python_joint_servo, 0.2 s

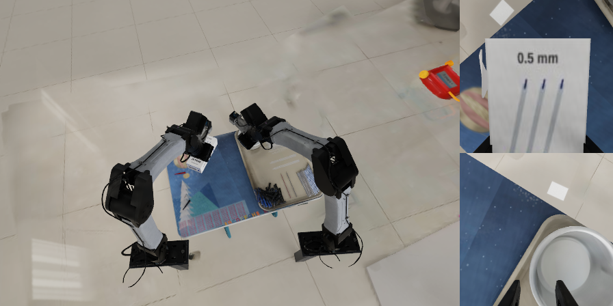R joints 33 115 87 -32 0 -11, 421 -35 90, 43 28 -86, 67 -74 9, 34. L joints -25 100 75 -46 0 1, 356 142 98, 29 -14 -95, -45 -89 -1, 62. Camera -127 40 933, 50 -1 -87, -6 -100 -2
right.servo_j([0.575, 2.004, 1.526, -0.553, -0.002, -0.188])
right.gripper.move(0.034)
left.servo_j([-0.436, 1.751, 1.313, -0.806, 0.008, 0.025])
left.gripper.move(0.062)

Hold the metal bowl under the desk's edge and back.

right.servo_j([0.577, 2.013, 1.522, -0.540, 0.001, -0.185])
right.gripper.move(0.033)
left.servo_j([-0.427, 1.753, 1.319, -0.808, 0.016, 0.049])
left.gripper.move(0.045)
